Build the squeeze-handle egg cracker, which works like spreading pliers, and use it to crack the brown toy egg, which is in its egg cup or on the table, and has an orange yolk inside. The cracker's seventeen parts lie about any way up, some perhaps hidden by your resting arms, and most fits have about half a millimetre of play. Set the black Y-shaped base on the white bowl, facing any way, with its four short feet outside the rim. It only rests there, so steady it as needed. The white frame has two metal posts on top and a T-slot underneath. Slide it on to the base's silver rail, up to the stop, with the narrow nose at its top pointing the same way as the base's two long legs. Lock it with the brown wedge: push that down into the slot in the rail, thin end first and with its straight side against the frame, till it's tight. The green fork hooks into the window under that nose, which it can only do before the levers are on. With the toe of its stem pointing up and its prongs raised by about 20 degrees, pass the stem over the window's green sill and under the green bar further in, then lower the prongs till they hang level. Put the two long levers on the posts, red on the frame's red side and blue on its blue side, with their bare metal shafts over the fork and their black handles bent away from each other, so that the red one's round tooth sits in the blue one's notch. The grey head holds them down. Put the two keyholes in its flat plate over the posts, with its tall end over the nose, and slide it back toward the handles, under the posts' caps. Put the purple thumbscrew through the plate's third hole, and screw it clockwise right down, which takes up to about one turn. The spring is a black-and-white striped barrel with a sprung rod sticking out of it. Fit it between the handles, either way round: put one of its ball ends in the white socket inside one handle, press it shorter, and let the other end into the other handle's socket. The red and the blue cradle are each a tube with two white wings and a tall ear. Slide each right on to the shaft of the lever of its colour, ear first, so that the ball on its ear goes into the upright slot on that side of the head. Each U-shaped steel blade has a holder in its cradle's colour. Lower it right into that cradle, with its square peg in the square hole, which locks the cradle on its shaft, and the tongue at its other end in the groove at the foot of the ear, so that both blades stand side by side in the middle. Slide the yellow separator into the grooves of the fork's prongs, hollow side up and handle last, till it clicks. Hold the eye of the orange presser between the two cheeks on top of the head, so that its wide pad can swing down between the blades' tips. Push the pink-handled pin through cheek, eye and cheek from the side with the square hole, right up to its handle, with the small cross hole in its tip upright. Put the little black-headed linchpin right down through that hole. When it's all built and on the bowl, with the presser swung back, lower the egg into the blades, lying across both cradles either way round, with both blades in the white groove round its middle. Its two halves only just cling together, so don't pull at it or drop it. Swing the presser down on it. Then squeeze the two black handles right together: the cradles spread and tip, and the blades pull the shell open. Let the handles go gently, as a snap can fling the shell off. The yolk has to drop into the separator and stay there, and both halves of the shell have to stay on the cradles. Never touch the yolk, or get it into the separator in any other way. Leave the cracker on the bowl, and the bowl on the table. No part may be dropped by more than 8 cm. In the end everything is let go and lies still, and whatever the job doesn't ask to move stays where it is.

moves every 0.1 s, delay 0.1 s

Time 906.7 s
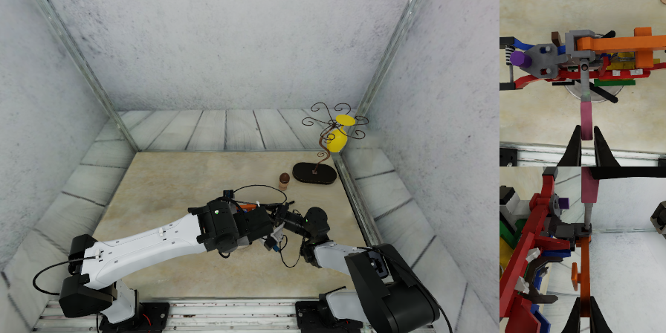C548 R504648336408499539500400497009 L482645314497588548600502503009

L502502510
L502502508
L502502506
L502502504
L502502504
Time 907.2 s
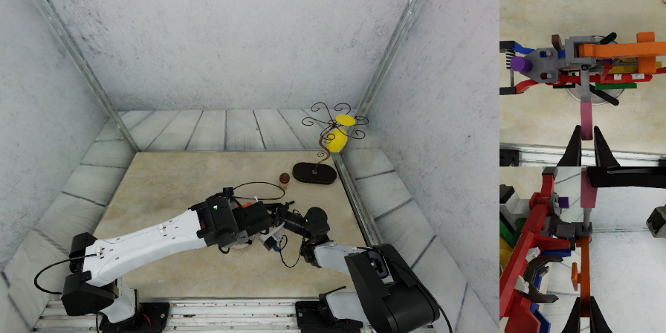C548 R504648336408499540500400497009 L482645316497588547600502503009

L502502504
L502502504
L502502504
L502502504
L502502504
L502502503
L501501503
L501501503
L501501503
L501501503
L501501503
L501501503
L500501503
L500500503
L500500502
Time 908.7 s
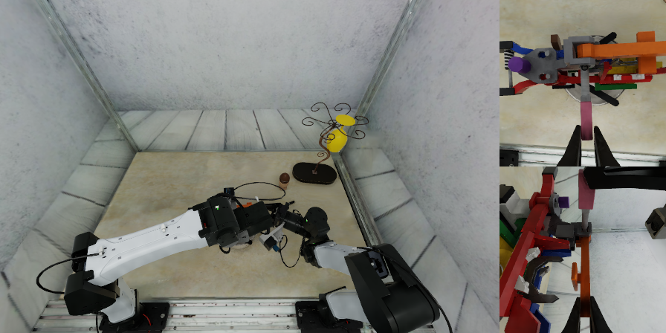C548 R504648336408499540500400497009 L482646316497588547600502503009

hold
hold
hold
hold
hold
R500500500500500500509 L499500501501500500509
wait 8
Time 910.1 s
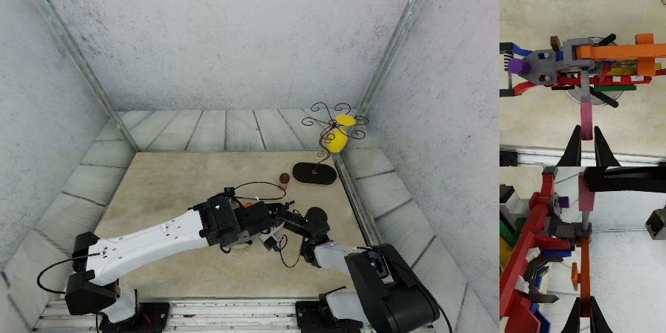C548 R504648336408499540500400497010 L482646317497588547600502503010

hold
L499499502
L499499505
L499499508500499500500
L499499510
L499499508
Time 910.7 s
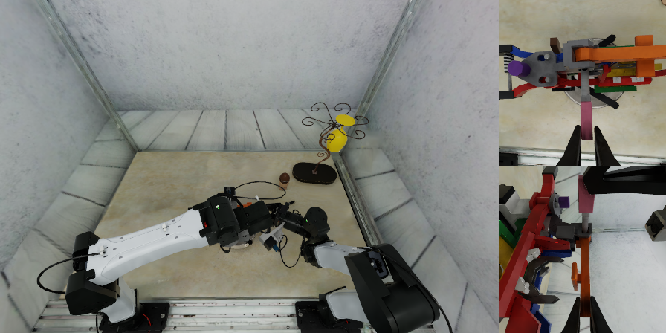C548 R504648336408499540500400497010 L482646318497588548600502502010

L500499506
hold
hold
hold
L500500503498499502500
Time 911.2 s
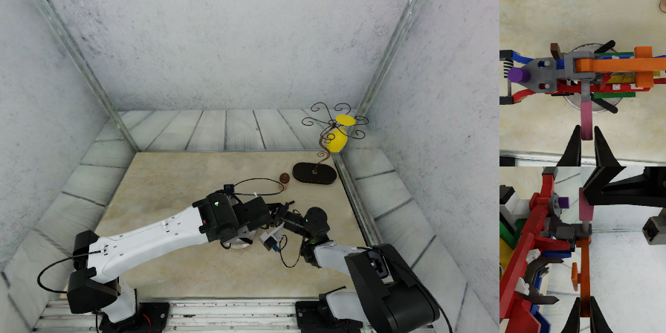C548 R504648336408499540500400497010 L482646320497587548600501504010

L500500505
L500500504
L499500506
L500500508499498500500
L500500508
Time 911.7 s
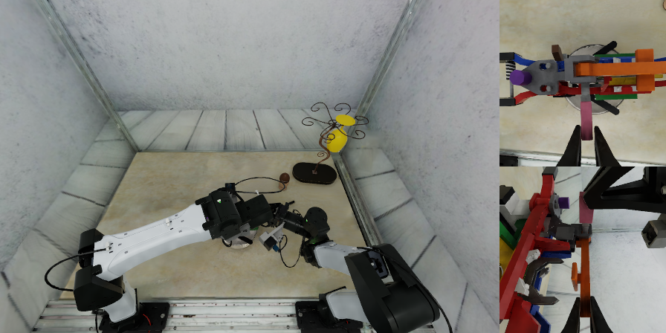C548 R504648336408499540500400497010 L482646321495588548600503504010

L500501505
hold
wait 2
L500500501
L500500504
L500500507
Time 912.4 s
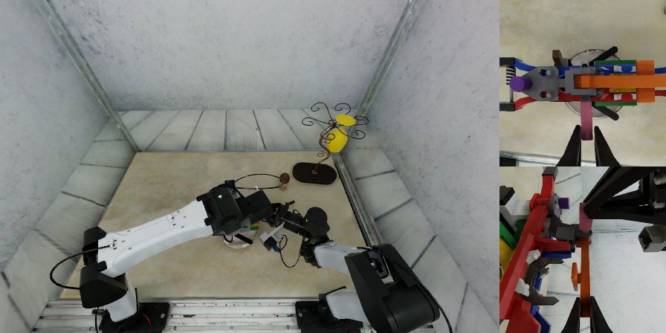C548 R504648336408499540500400497010 L482646323495588548600503506010

L500500508
L500500507
L500501506
L501500504
L501500503
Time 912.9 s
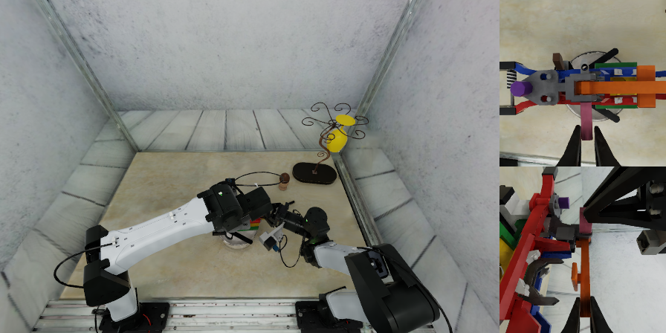C548 R504648336408499540500400497010 L482646325494588547600504505010

L501500503
L500500503
L500500503
L501500503
R499500499500500500514 L501500503500500500514
R500500500500500500510 L500500503500500500509
R500500500500500500505 L501500502
L502500500
L503501499
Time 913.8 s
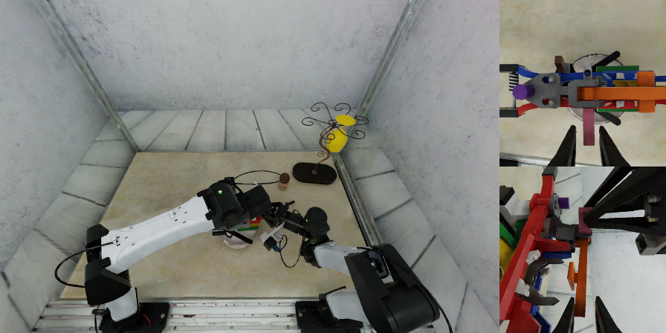C548 R504648336408499540500400497020 L482646326493588547600504506019

L503501499
L503501499
L503501499
L503501499
L503501499
L503500499
L502500499
L502499499
L502499499
L502499499
L502499499
L502500499
L502500499
L502500499
L502500499
L501500498
L502500498
L502500498
L501500499
L502500499
L502500498
L501500498
hold
L502500498
L501500498
L501500498
L502500499
R513501494 L503488492
R526501488 L504477486
R535505483497500500524 L503468481501500497500
R535505480495499500524 L500466477502500497500
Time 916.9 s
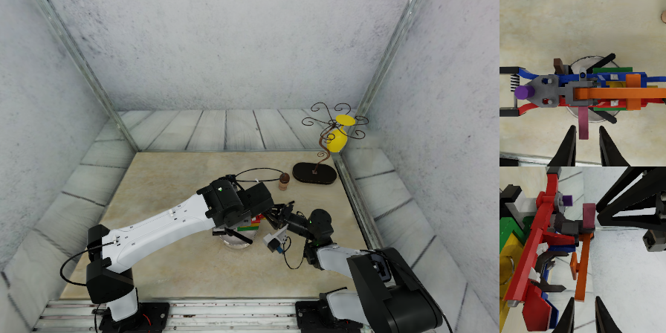C548 R509649335409500542500400498026 L483641326495587548600502505019

R529516484480498503512 L496479481
R524526489465499506500 L494488488
R519532497453501510500 L493496494
R516534501447504513500 L494497496
R514532506446506515500 L496497497
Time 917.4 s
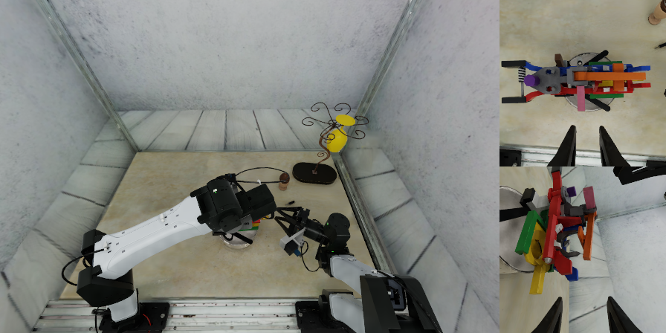C548 R521654332411506545506403525044 L484635321497587549600501504019

R514527510446509515500 L497496497
R513524512447511516500 L497496497
R513524512446512516500 L497496497
R513526512445515515500 L498496497
R513525513445517515500 L498496497
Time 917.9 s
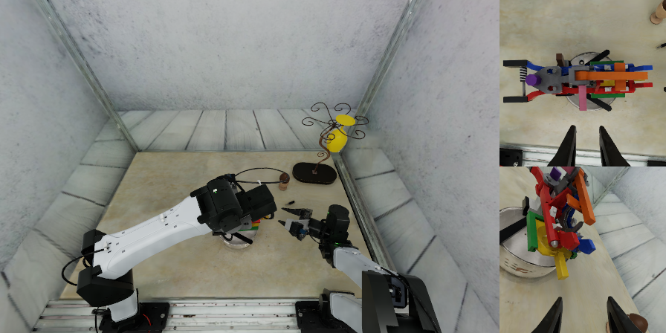C548 R526662337414519548527437573044 L483635321496587549600502505019

R513524512445518514500 L498496497
R513524511445520513500 L498496497
R514523510446521512500 L498496497
R513523507446522511500 L498496497
R513523505447523509500 L498496497
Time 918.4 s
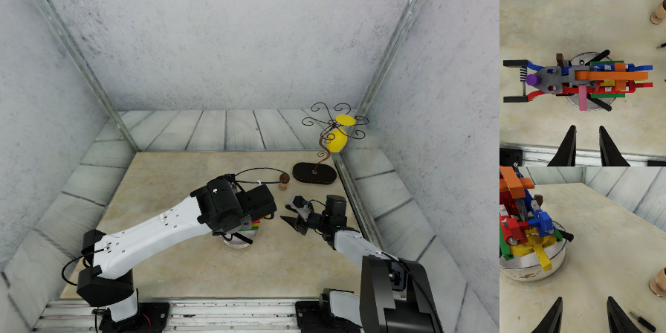C548 R531668345420536549550494586044 L483635321496587549600502505019

R513522504447524508500 L498496497
R512520502448526507500 L498496498
R512519500448527505500 L499497498
R512518498448528503500 L499497498
R511516497449529502500 L499497499
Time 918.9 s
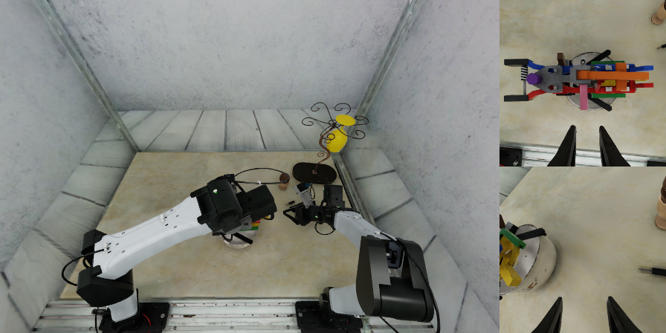C548 R536674351431557544571543556044 L483635321496587549600502506019

R511514496450530500500 L499497499
R512513494450531498500 L499497499
R513511495452532495500 L499497499
R513510494453534493500 L499497499
R514508494455536490500 L499497499
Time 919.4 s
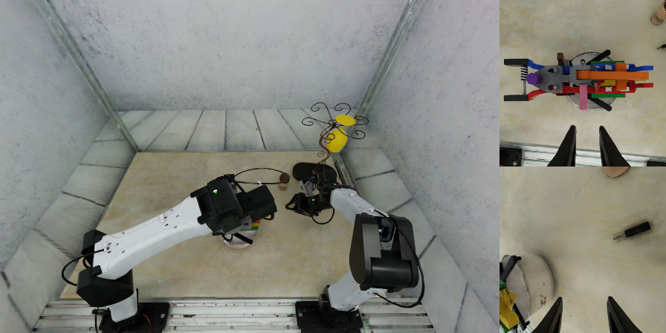C548 R541678355445578529581558498044 L483635321496587549600502506019

R515505495456537487500 L499497499
R517503499460539484500 L499497499
R518501502462541482500 L499497499
R519499507468543479500 L499497499
R520497512472545477500 L499497499
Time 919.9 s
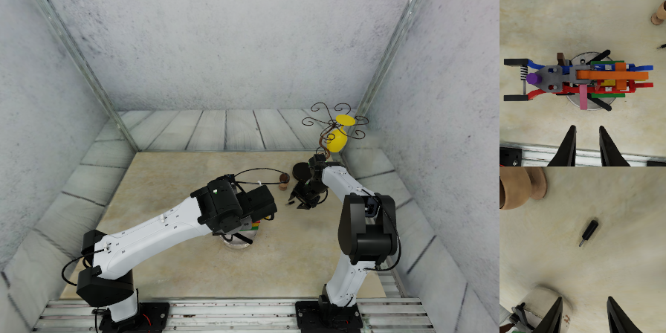C548 R547679362467594512574534441044 L483635320496587549600502506019

R519495521480548477500 L499497499
R520494529487550477500
R517497516491537482500
R513500501492524488500
R510503488492513493500
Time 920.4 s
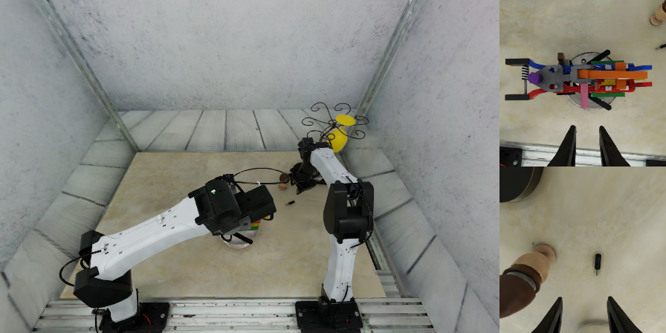C548 R551676376492599510539512409044 L483635320496587549600501506019

R508502488493507495500
R506502491494503496500
R505502492495501496500
R504502492495501497500
R504502493495501497500
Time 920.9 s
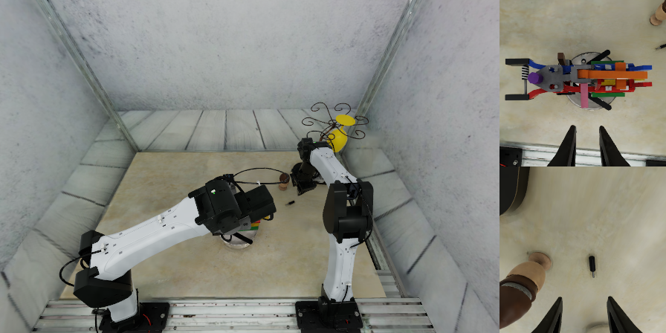C548 R553676375495600507532508406044 L483635320496587549600501506019

R504502493496500497500
R504502493496500497500
R504502493496500497500
R504502493496500497500
R504502493496500497500
R504502493496500497500
R503502493496500497500
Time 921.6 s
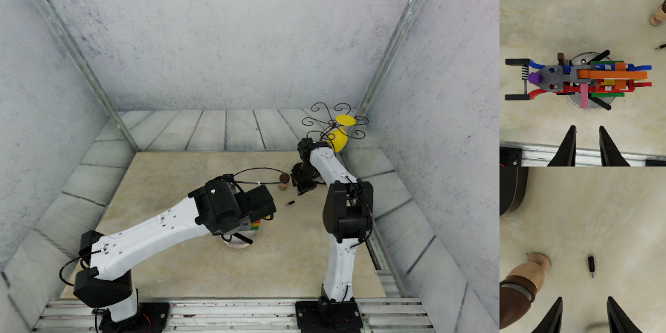C548 R553676374496600506531507405044 L483634320496587549600501506019

R502502495497500498500
R501501497
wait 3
R499514500499496500500
R498525500499493500500
R498531500500491500500
